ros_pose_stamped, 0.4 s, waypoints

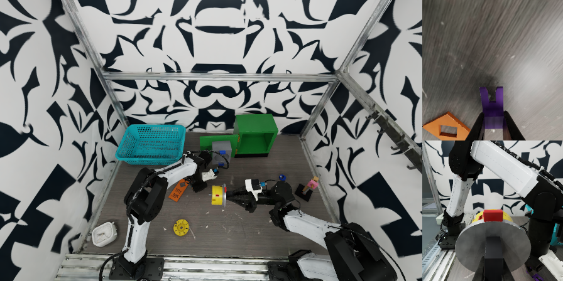R 211 -43 240, -1 100 4, 100 1 -2, 14. L 338 94 34, 2 -2 -100, -86 -50 -1, 22. Camera -60 27 873, 65 0 -76, 2 -100 1
right_pose: {position: {x: 0.2113, y: -0.0428, z: 0.2398}, orientation: {x: -0.491, y: -0.488, z: -0.503, w: 0.517}}
right_gripper: {position: 0.0140}
left_pose: {position: {x: 0.3380, y: 0.0936, z: 0.0342}, orientation: {x: 0.867, y: -0.498, z: 0.015, w: 0.002}}
left_gripper: {position: 0.0216}

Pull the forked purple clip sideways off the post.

right_pose: {position: {x: 0.2114, y: -0.0428, z: 0.2396}, orientation: {x: -0.491, y: -0.488, z: -0.502, w: 0.517}}
right_gripper: {position: 0.0000}
left_pose: {position: {x: 0.3327, y: 0.0973, z: 0.0306}, orientation: {x: 0.867, y: -0.498, z: -0.003, w: 0.000}}
left_gripper: {position: 0.0099}
